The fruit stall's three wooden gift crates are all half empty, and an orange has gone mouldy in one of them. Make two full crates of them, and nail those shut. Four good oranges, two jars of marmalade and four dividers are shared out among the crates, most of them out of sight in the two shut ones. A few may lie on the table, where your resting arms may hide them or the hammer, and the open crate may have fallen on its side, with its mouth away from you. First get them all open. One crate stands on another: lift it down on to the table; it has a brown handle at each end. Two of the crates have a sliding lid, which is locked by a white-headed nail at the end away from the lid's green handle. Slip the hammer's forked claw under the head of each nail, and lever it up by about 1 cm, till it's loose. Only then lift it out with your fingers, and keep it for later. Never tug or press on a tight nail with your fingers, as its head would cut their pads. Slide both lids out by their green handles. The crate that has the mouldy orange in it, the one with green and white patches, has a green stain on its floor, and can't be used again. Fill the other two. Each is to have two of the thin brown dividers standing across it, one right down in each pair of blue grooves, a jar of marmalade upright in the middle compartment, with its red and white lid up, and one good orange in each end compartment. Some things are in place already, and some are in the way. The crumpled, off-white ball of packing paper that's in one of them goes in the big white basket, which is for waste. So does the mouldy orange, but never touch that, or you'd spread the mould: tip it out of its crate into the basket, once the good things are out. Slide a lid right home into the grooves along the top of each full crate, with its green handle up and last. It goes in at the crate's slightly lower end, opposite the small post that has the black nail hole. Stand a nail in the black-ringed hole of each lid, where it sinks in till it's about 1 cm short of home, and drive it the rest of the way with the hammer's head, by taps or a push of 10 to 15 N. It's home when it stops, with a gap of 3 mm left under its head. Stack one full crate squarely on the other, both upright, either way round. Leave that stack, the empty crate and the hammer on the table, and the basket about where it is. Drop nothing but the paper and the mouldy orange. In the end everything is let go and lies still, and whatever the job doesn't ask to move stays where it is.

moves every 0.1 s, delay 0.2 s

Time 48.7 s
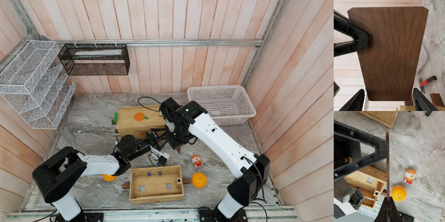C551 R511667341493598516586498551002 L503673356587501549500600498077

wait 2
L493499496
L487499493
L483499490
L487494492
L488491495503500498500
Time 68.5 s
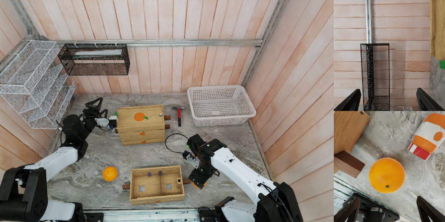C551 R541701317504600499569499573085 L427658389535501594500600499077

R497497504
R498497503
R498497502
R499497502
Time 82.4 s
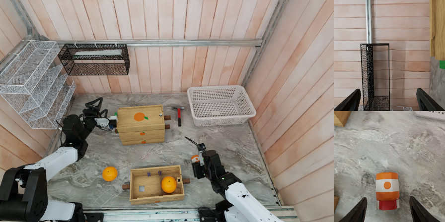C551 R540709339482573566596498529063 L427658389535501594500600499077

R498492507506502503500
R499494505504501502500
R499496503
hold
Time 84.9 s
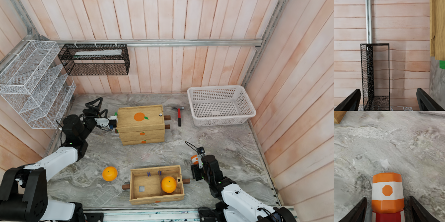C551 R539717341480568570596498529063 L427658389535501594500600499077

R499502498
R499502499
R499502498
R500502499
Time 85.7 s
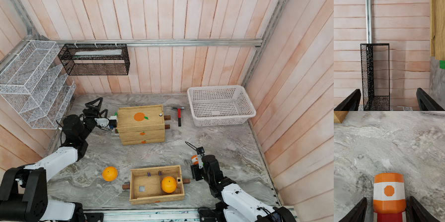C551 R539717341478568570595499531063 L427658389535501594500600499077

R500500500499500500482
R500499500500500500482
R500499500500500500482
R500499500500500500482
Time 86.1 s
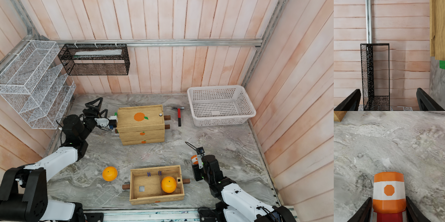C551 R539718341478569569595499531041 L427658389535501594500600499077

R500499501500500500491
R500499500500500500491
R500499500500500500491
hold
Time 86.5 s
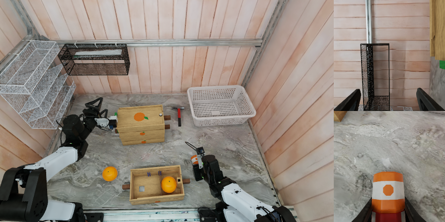C551 R539718341478569569595499531041 L427658389535501594500600499077

hold
hold
R502494495496500498490
R505489489493499496490
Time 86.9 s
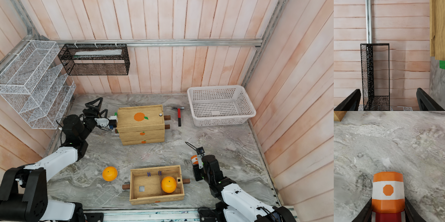C551 R539718341478569569595499531041 L427658389535501594500600499077

R504478490489499494490
R503472493485498493490
R502475493480498490490
R503482491477497488490
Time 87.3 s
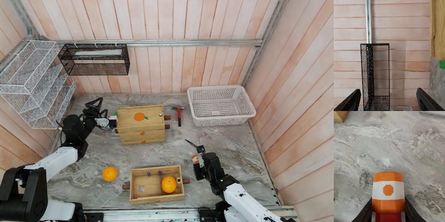C551 R539710340480574564595498532041 L427658389535501594500600499077

R504491487474497487490
R505494486473497486490
R505494486473496487490
R504495487474496487490
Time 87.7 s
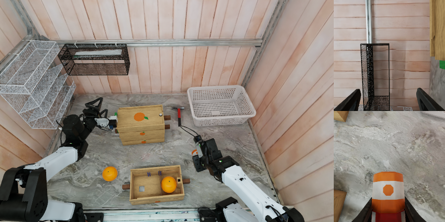C551 R539702341487588546594495535041 L427658389535501594500600499077

R504497486474496487490
R504499486473496486490
R504501485473495486490
R504502485473495486490
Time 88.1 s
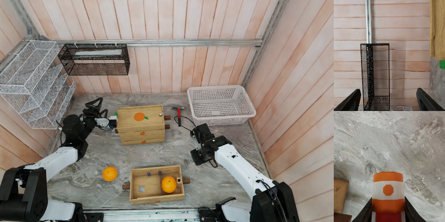C551 R539699341496597524592494539041 L427658389535501594500600499077

R505503484473495486490
R505504484473495486490
R506505483473494486490
R506505483472494485490
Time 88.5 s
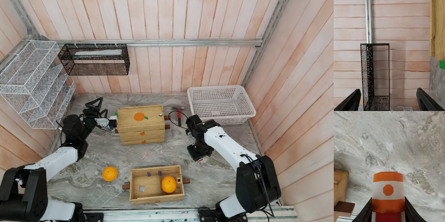C551 R537699341506600500590495544041 L427658389535501594500600499077

R507505482471494485490
R508504482471494485490
R508505482471494485490
R508504483471494485490
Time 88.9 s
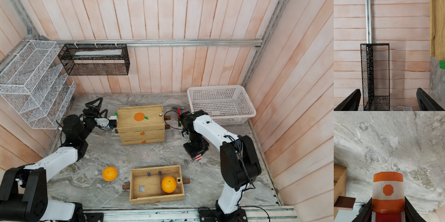C551 R536702341516596478587497549041 L427658389535501594500600499077

R506507485474494486490
R506508485477494488490
R508503484482495490490
R509501484486496492490
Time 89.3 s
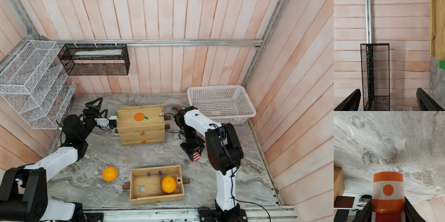C551 R535706342525588460585499552041 L427658389535501594500600499077

R509501484489497493490
R509501485490497494490
R509504485490497494490
R509506485491497494490
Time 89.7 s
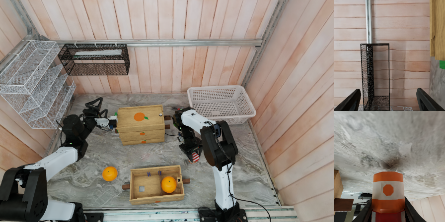C551 R536708342527586457585500553041 L427658389535501594500600499077

R509508485491498494490
R508507485491498494490
R508506485491498494490
R508505485491498494490
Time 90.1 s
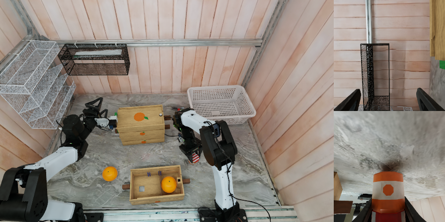C551 R536709342527586456585500553041 L427658389535501594500600499077

R509503485491498494490
R509502485491498494490
R509501485491498494490
R509501484491498494490
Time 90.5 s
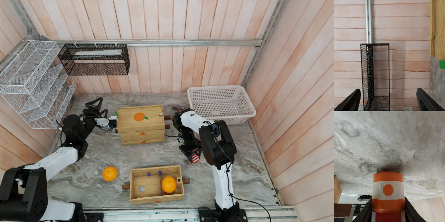C551 R536710342527586456585500553041 L427658389535501594500600499077

R509501484491498494490
R508500486492498494490
R506500489494498495490
R503500494496499497490
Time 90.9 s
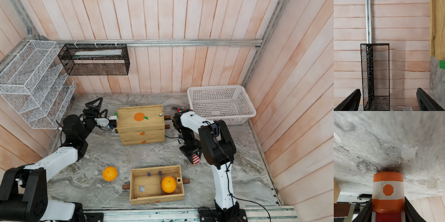C551 R537710339530583453584500554041 L427658389535501594500600499077

R501500497
hold
hold
hold
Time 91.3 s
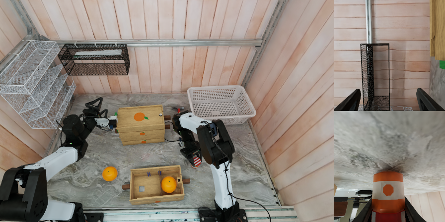C551 R538711338533580450583500555041 L427658389535501594500600499077

R499500501501500500523
R499500501501500500523
R499500501501500500515
hold
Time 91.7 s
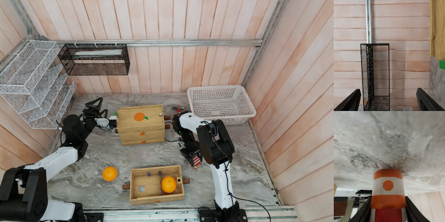C551 R538711338533580450583500555062 L427658389535501594500600499077

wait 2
R499488502505500504500
R497477503510499508500
R495463508516498513494
R491453513521496517494
R490455516525492522500
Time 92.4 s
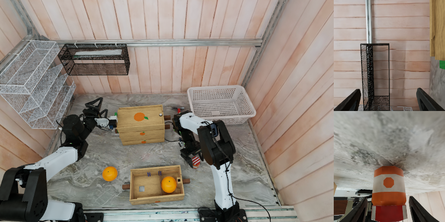C551 R538707338531583454583500556060 L427658389535501594500600499077

R490463517526489524500
R492482512525488523500
R494498509523487522500
R495507507520488518500
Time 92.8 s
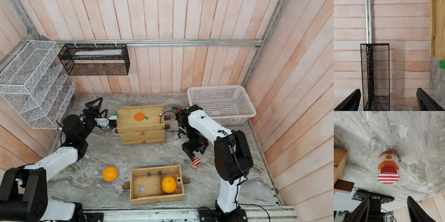C551 R537695340518596478577500563057 L427658389535501594500600499077

R493508510519489516500
R491502514518492514500
R491497515516494512500
R491494516512496510500
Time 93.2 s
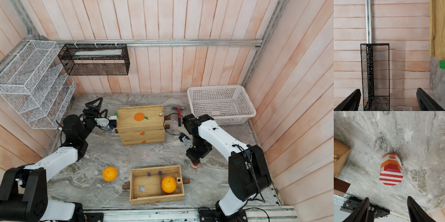C551 R539699336509599491571501571057 L427658389535501594500600499077

R492494514509498508500
R493494512507499507500
R493494510507499506500
R494494509506499506500
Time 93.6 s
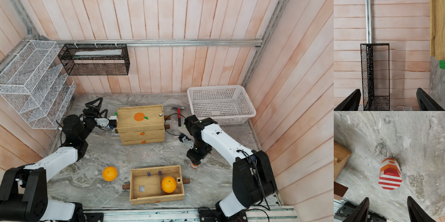C551 R538699338505600496569499573057 L427658389535501594500600499077

R495494508505500505500
R496496506503500504500
R497498503
R498499502
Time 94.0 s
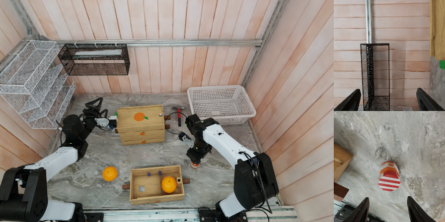C551 R537698339501600500569499573057 L427658389535501594500600499077

hold
hold
hold
hold
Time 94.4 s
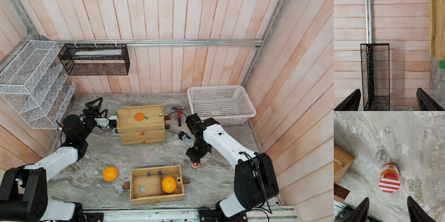C551 R536698340500600500568500573057 L427658389535501594500600499077

R500505503501500500500
R500511505502500500500
R501518504
R502523501
R502519501
R501517501
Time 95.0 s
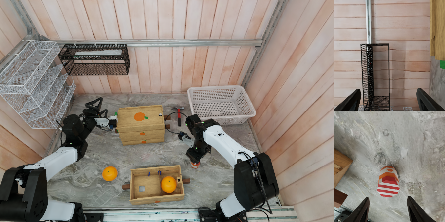C551 R536701340499600502568499573057 L427658389535501594500600499077

R501516501
R501517499
R501517499
R501516499
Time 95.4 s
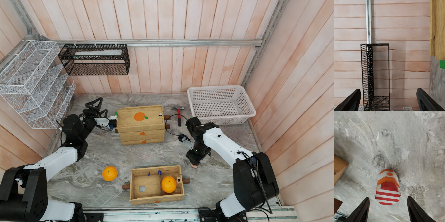C551 R536705340498600503568499573057 L427658389535501594500600499077

R502516498497500498500
R503517497497500498500
R503516497497500498500
R503513496497500498500
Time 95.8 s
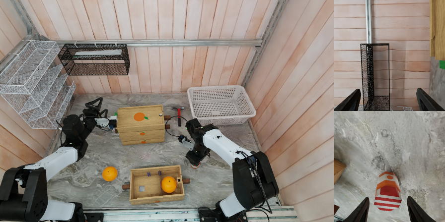C551 R536707341498600504568498573057 L427658389535501594500600499077

R502510497497500498500
R502509497497500498500
R502509497497500498500
R502509497497500498500
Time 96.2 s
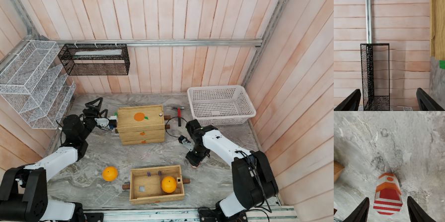C551 R536708341498600504568498573057 L427658389535501594500600499077

R502508497497500498500
R502505498
R501502499
hold
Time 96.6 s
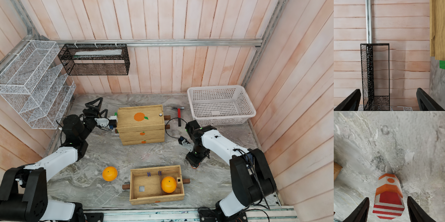C551 R537710340499600501568500573057 L427658389535501594500600499077

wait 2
R501500500500500500492
R500500500500500500492
R500500500500500500484
R500500500500500500484
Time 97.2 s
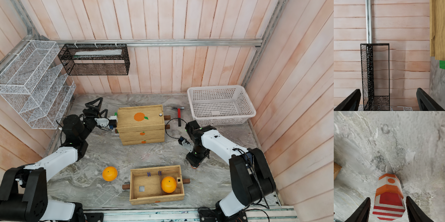C551 R537710340499600501568500573049 L427658389535501594500600499077

R500500500500500500484
R500500500500500500484
R500500500500500500492
R500500500500500500492
